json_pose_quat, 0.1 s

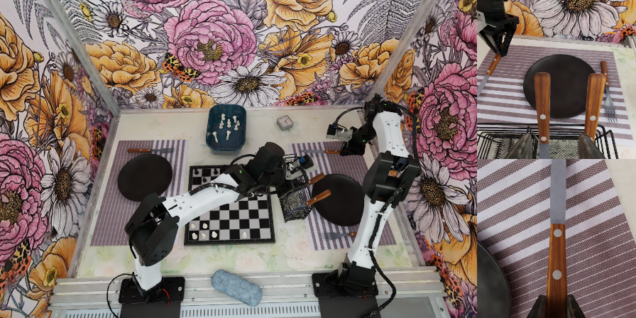R 456 -385 83, 7 26 -96, 92 -38 -4, 18. L 272 -171 207, 14 -86 -49, -99 -15 -1, 37. Camera -92 38 927, 53 -2 -85, -3 -100 0
{"right": {"position": [0.456, -0.385, 0.083], "rotation": [0.089, -0.824, -0.550, -0.101], "gripper": 0.018}, "left": {"position": [0.272, -0.171, 0.207], "rotation": [0.326, 0.653, -0.564, 0.386], "gripper": 0.037}}

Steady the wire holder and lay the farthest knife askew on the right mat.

{"right": {"position": [0.456, -0.389, 0.070], "rotation": [0.085, -0.821, -0.554, -0.109], "gripper": 0.012}, "left": {"position": [0.289, -0.177, 0.200], "rotation": [0.335, 0.652, -0.570, 0.372], "gripper": 0.038}}
